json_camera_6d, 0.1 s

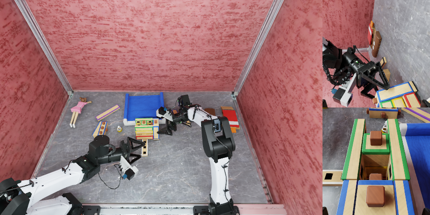R -12 94 963, -87 32 36, -3 -78 63, 95. L -94 193 787, 89 -5 45, -27 73 62, 95. Camera 893, 0 -64 -77
{"right": {"position": [-0.012, 0.094, 0.963], "rotation": [-0.487, -0.541, -0.686, -0.026, -0.776, 0.630], "gripper": 0.095}, "left": {"position": [-0.094, 0.193, 0.787], "rotation": [0.361, 0.679, -0.640, -0.272, 0.733, 0.624], "gripper": 0.095}}

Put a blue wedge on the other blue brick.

{"right": {"position": [0.014, 0.071, 0.936], "rotation": [-0.491, -0.542, -0.682, -0.012, -0.779, 0.627], "gripper": 0.096}, "left": {"position": [-0.114, 0.169, 0.816], "rotation": [0.488, 0.588, -0.645, -0.329, 0.808, 0.488], "gripper": 0.096}}
